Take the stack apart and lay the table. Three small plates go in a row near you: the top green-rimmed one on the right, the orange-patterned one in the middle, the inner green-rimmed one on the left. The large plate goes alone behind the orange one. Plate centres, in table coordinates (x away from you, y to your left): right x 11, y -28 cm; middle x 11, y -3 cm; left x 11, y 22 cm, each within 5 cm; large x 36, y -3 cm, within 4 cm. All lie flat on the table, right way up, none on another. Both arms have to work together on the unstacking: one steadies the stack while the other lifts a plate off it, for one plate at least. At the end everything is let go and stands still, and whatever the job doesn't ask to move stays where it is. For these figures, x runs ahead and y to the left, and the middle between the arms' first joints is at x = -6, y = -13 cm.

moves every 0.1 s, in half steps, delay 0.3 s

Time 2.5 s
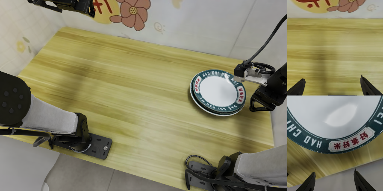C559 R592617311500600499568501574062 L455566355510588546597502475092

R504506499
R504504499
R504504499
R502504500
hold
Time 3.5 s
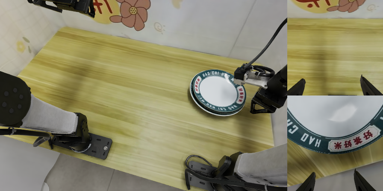C559 R593618311499600499566501575062 L455566355510588546597502475092

R498540500
R494556499
R491562497
R486552502
R481542505
R478522514
R471506521
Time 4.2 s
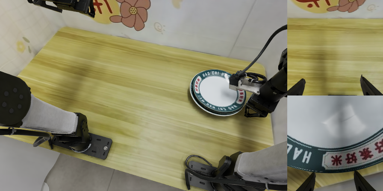C559 R593629311500600499566501575062 L455566355510588546597502475092

R463498532
R458494541
R438494558
R424494571505502505500
R417494576505502507500
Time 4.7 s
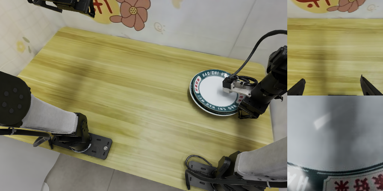C559 R590632313503600496567501574062 L455566355510588546597502475092

R417492576506506509500
R417490576508506509500
R417490576508508509500
R421488574508508509500
R424488569508508509500
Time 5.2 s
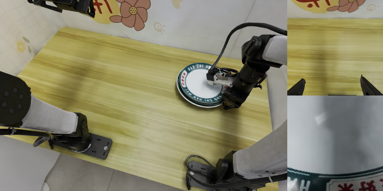C559 R578633324504600495565501576062 L455566355510588546597502475092

R433488561508506509500
R440488554508506509500
R459474537506514513500
R475460522507522517500
R490438512508532525492
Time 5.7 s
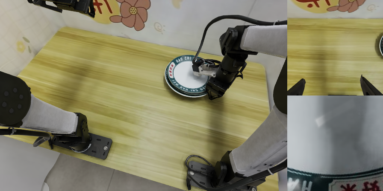C559 R568633333504600496566500576062 L455566355510588546597502475092

R499422506511540529492
R503422508513546528494 L521516503492502489493
R500426510517548528500 L542532507486506478493
R494440511515548528500 L564546510478508465488
R491450508513548528500 L579550514477510457491
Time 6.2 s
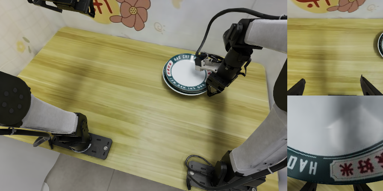C559 R568628332491599494578511562053 L455566355510588546597502475089

R489458508510536523500 L569530511486508464500
R486462502508534523500 L572526509486508462492
R488466498506538525500 L579528510485508458492
R487470496505532521500 L566524510486508464500
R487470494505534521500 L570530507482508462491
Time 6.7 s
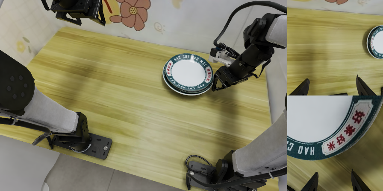C559 R570623332477597502589520541052 L465576357527591532595481474073

R485472494506536523500 L579530510481510458491
R489472496505530519500 L568522505486508464495
R490472500507534521495 L572528505482508462491
R490472500508538523495 L576528506481508458492
R490474500507532519500 L566520506484508464500
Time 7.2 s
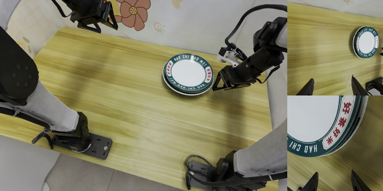C559 R570621329467594507593531521052 L476585359546587520588459474061

R490472502507534521500 L569526503480508461491
R488474502508536525500 L576526506481510456491
R490474502505530521500 L565518502484508462500
R490472502505532521500 L569524499480508461492
R490474504508536523500 L576522504479510457492
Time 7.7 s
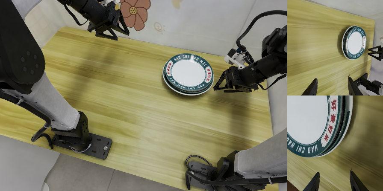C559 R570621328459590515591542502048 L486592361563577510577441476045

R490474502507532519500 L565516502482508462500
R490474504505532521500 L565524500478508463491
R488474504506536523500 L569524501480508461492
R490476504505532521500 L563520500482508464500
R490476504505532521500 L553530491481506471500
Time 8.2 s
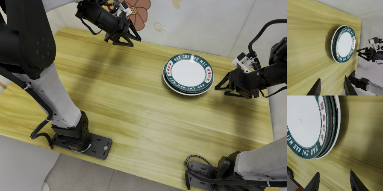C559 R570620327453585524585551485048 L497600363576565499563425482033

R491478506505532521500 L543526493488504476500
R490480504505530521500 L537524492489504480500
R489480506503530522500 L531526491488504486500
R489480508505528519500 L525522492492504489500
R491482508505526519500 L521516493494502491500
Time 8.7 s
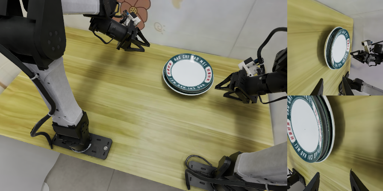C559 R571621326450579535574560469048 L505608364584553493552416485030

R491480506505522517500 L519512493496502490500
R491480506505518515500 L517508493497502492500
R491484508505526517500 L515504494495504493500
R491488509505534521500 L513500494495504493500
R491488506502530522500 L512496496497504492500
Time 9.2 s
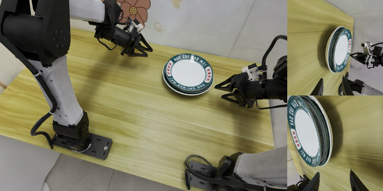C559 R570622326449575542563566459048 L507613364585552492550415487030

R488486504500528524500 L512492496499504492500
R491486508502526522500 L512490496499504492500
R491484508503520516500 L512490496499504492500
R493482505502512512500 L510492498499502494500
R495478505503506508500 L506494501
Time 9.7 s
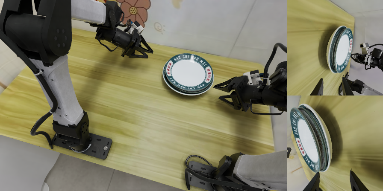C559 R570624327451570552549571450048 L508614363585551491550414488030

R495480505505504505500 L504494501
R495480505507502503500 L503496504
R495480505507502503500 L501498504
R497482505 L501498504
R496490503
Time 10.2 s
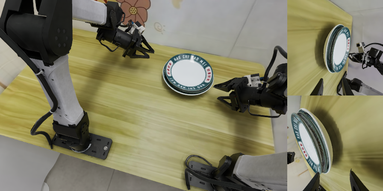C559 R569624327451569554543573447048 L509613362587549489548413489030

R498496502
hold
hold
hold
R500520500
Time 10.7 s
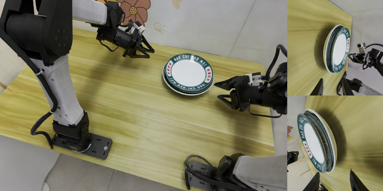C559 R569622328450567556542574448048 L509613363587549490548413489030

R498538500
R492554499
R486566498491500506500
R480546503491500506500
R473526508490500504500
R472514517492500503500
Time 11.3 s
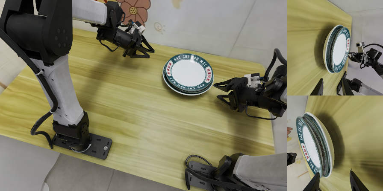C559 R570627329452565559544576451048 L509613363587549490548413489030

R473514521490502502500
R477518520490502502500
R477518518490502502500
R482518515490502502500
R489520510490502502500
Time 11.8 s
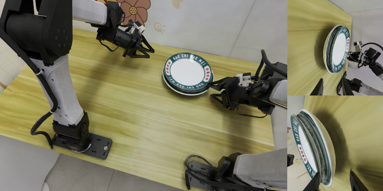C559 R565628333451565558543576452048 L509613363587549490548413489030

R491520509490502500500
R490520512489502498500
R488520514491502497500
R490520516491502497500
R496520511491502497500
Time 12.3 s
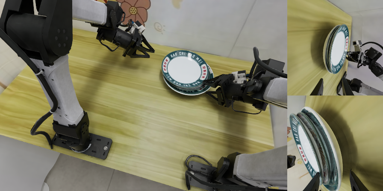C559 R561628336450564558542577451048 L509613363587549490548413488030

R499520508491502495500
R501518506491502495500
R503518506491502495500
R503518506493502495500
R503518506493502495500
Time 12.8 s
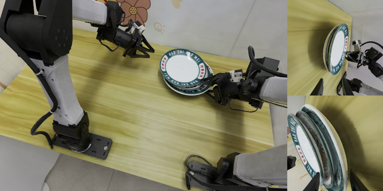C559 R560629337449564558541577451048 L509613363587549490548413488030

R505518503493502495500
R506516499493502495500
R506516499493502495500
R506514497493502495500
R505514495493504497500
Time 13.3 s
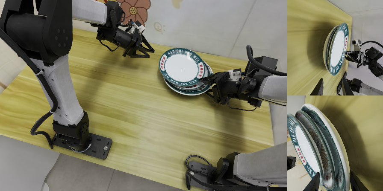C559 R559629338449564557541577451048 L509613363587549490548413488030

R505514495493504497500
R505514493493502497500
R505514493495502497500
R505512493495502497500
R505512493495502497500
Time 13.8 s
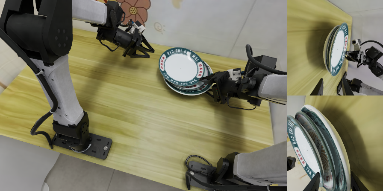C559 R559629339449564557542577451048 L509613363587549490548413488030

R505512493495502497500
R505512493495502497500
R503508493
R501504496
R499500496
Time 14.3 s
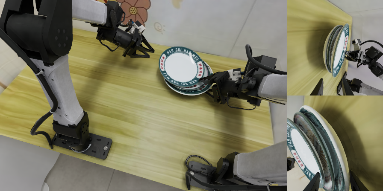C559 R560630339450566556542575450048 L509613363587549490548413488030

R497500496
hold
hold
R497500496
hold
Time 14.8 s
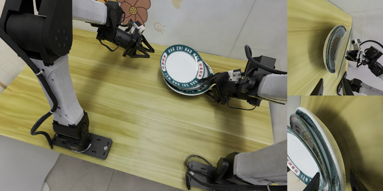C559 R560631338451567556543574449048 L509613363587549490548413488030

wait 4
L513498490507500505500
L523494482514500510500
L533492464517500518500
L529490455515498520500
L515496465511494517500
L508512476505492515500
L505522481500492514500
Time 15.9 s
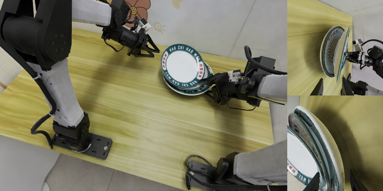C559 R560631338451567556542574448048 L516610360584554494551418476030

L503522483498494511500
L502520486495494507500
L502518488495496505500
L504520485495496505500
L504524485494498503500
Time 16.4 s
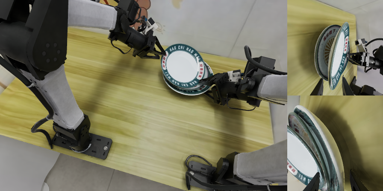C559 R560631338451567556542574448048 L519611359581559498556422472030

L504528485492496503500
L504532485493496505500
L501532484491498506500
L497530482489498506500
L493530483489498506500
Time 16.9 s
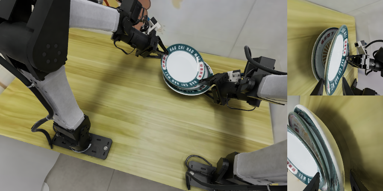C559 R560631338450567556542574448048 L522611359581558500556422471030

L493528483490498504500
L493528483490500504500
L493528483491500506500
L494522487492500503500
L494518491492500503500
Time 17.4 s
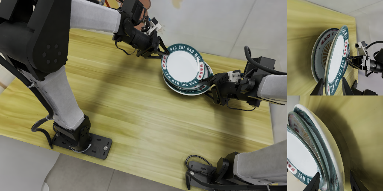C559 R560631338450567556542575449048 L522612359581559500556422472030

L497514494494500503500
L497506496
hold
hold
hold
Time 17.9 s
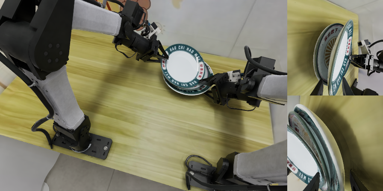C559 R560631338450567556542575449048 L522615357580560498558422474030

hold
L500498500500500500470
L500498500500500500470
L500498502500500500490
L506488501501500494492
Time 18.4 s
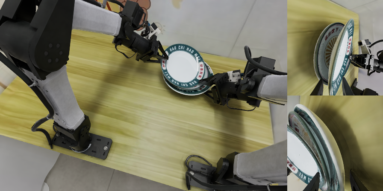C559 R560631338450567556542574448048 L522615357580560498558423475010

L506488501501500494492
L506488501499500494492
L506488501
L506488501
L506488501
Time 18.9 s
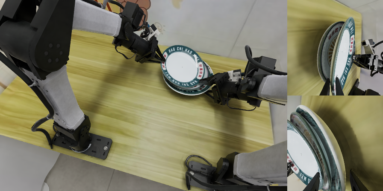C559 R560630338450566556542575449048 L521617357578562498560424475008

L506488501
L506488501
L506490501
L504490501
L504490501
L504490499
L504490499
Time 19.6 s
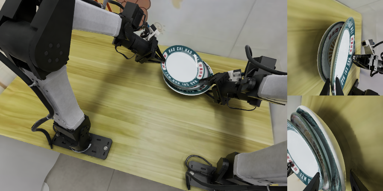C559 R560630338451566556542575449048 L521617357578562498560424476008

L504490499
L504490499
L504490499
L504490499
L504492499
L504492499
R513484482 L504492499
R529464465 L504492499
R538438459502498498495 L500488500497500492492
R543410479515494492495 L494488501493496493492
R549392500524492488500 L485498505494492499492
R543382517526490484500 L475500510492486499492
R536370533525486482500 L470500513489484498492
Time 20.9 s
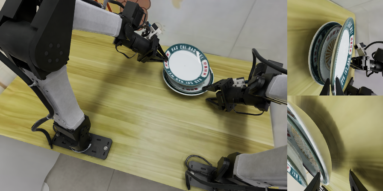C559 R563628328448572547538568438043 L524613355584554493552417478008

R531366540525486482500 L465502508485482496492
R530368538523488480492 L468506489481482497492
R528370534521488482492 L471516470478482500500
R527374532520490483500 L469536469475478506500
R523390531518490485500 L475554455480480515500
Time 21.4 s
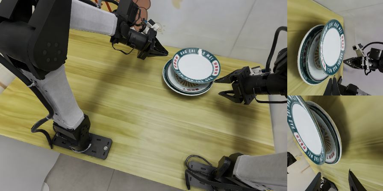C559 R568612328449575541545564438039 L523604356592539492538408487000

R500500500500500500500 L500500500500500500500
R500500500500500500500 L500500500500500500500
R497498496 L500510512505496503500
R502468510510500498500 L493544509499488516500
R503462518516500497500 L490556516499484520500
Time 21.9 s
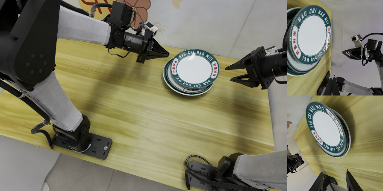C559 R570604328451579536550560437036 L523595349596524485523403493000

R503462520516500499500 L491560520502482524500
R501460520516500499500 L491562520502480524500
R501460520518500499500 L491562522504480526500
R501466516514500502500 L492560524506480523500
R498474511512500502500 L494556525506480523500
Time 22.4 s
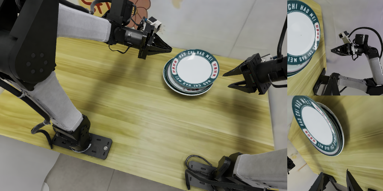C559 R570605327451580534551558436036 L523593347596520480519402494000

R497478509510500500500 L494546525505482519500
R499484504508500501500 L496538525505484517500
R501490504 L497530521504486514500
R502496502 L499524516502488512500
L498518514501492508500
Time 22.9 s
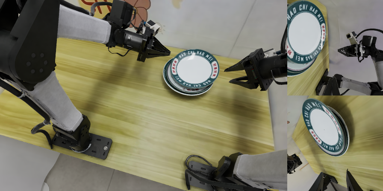C559 R570601329451578538550561439036 L523598348595525484525403494000

L500508510501494504500
L501502506
hold
hold
L500496500
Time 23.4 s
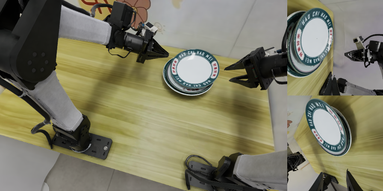C559 R570600329450578539550562440036 L522601350595531490530405494000

hold
hold
hold
hold
hold
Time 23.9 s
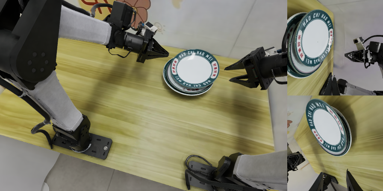C559 R570600329450578539550562440036 L522601351595531490530405495000

hold
R512516514502506500500 L488502504501502506514
R527530528506512499500 L478506512502504514508
R536548535507520503505 L466506530514506522515
R535570531500524510505 L459498557530506524509
R521570517492520515500 L466498556535506519506
R516574514489518518500 L468508552535506519509
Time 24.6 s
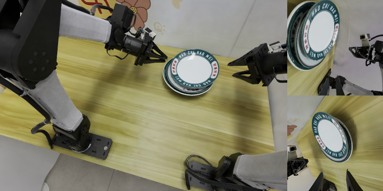C559 R575600336457575550553566446038 L519604348591538484539408504012

R514570514493518517500 L468514542527506520509
R514570514493516517500 L470516539523504519500
R502572502489512518500 L479518536520504513500
R493570495486508516500 L488518526517502507500
R488566490486506514500 L491518522513502504500
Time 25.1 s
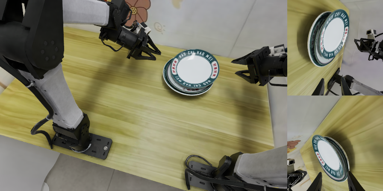C559 R583608343462571560546570445040 L513607354585550486550414494026

R488560490486506512500 L493514517509500503500
R488556488488504512500 L492512513507500503500
R486554486488504512500 L492508511505500503500
R484556486486502512500 L491506509
R484554486486502512500 L492506511
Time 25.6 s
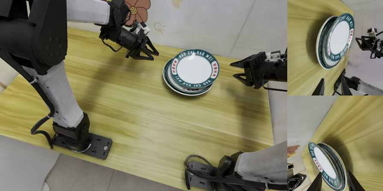C559 R584614345463570561543571444040 L512609356584553487552415489026

R484556486486502512500 L492504511
R481550485487502510500 L492504511
R481544485485502510500 L493502509
R483538484485502510500 L497498507
R485536484487502510500 L499496504
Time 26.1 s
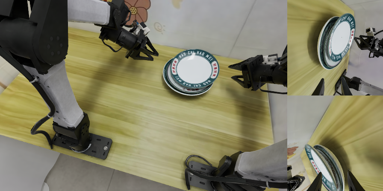C559 R584617345463570562542572444040 L512611357583554487552416488026

R485536484487500510500 L501494506
R483536484487500510500 L501494504
R486530486489500508500 L501496504
R490518489493500505500
R493508495
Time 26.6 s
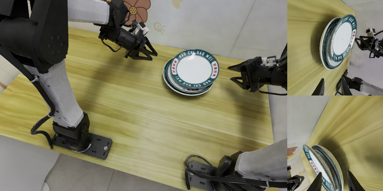C559 R584620344462570560540571442040 L511610357583554488553416487026

R493504497
R496504499
R496502499
hold
hold
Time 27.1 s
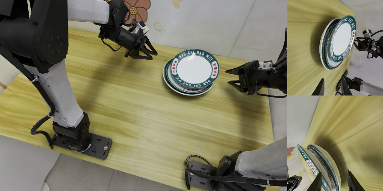C559 R583622343461571558538570440040 L511610357583554488553416487026

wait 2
R491512506
R482524511
R474528514
R474526512
R476516512
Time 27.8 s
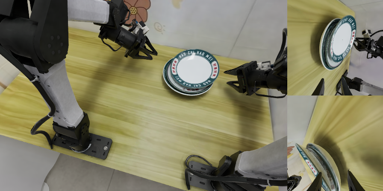C559 R581624343460571558539570441040 L511610358583554488553416487026

R475512510
R475510510
R477510510
R487502508
R487502508
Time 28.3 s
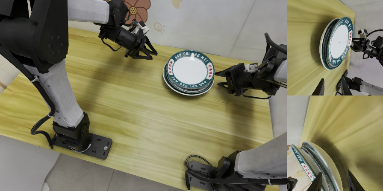C559 R574628345459572557539570440040 L511610358583554488553416487026

R487506506
R483508505
R488506502
R488508500
R488510500
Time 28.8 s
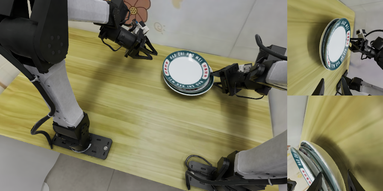C559 R571629347460571558538571440040 L511610358583554488553416487026

R484512499
R486512498
R491512495
R493510495
R495510495
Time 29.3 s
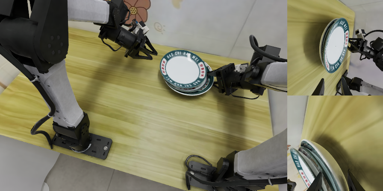C559 R568630348459570559538571441040 L511610358583554488553416487026

R495510495
R495510495
R495510495
R497510494
R499508492
R499508494
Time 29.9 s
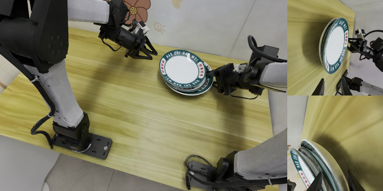C559 R568630348460570559538571441041 L511610358583554488553416487026

R499508494
R499508494
R499506494
R499506494
R499506494
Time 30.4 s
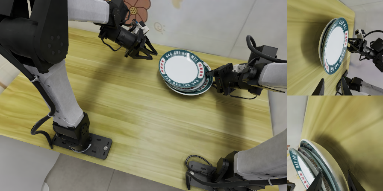C559 R567630348461570559538571441041 L511610358583554488553416487026

R499506496
R499506496
R502504498
R502504498
R502504500
R502504500
R502504500
R502504498
R502504498
R502504500
R502504500
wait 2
R502504500 L506516499500500498500
R502502500 L512530500499500496500
L518546497495500495500
L518558485487500496500
